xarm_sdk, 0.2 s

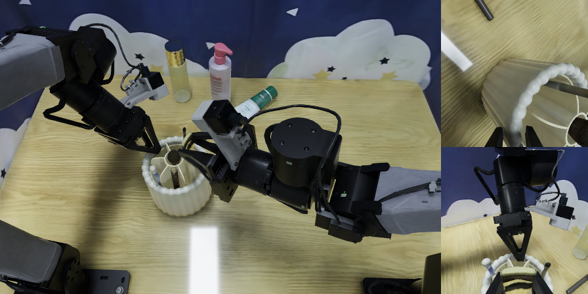R 183 93 212, 44 88 -19, 89 -45 2, 27. L 240 183 117, -8 -54 -84, -50 -70 50, 24. Camera -73 36 616, 53 2 -85, 3 -100 -1
right.set_servo_cartesian([182.5, 93.0, 211.8, 172.6, -78.9, 70.6])
right.set_gripper_position(250)
left.set_servo_cartesian([239.8, 182.7, 117.1, 149.1, -12.3, -28.4])
left.set_gripper_position(219)

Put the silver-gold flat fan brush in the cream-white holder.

right.set_servo_cartesian([184.4, 91.2, 183.0, 167.6, -81.6, 75.6])
right.set_gripper_position(212)
left.set_servo_cartesian([239.8, 182.8, 117.1, 149.1, -12.3, -28.4])
left.set_gripper_position(181)
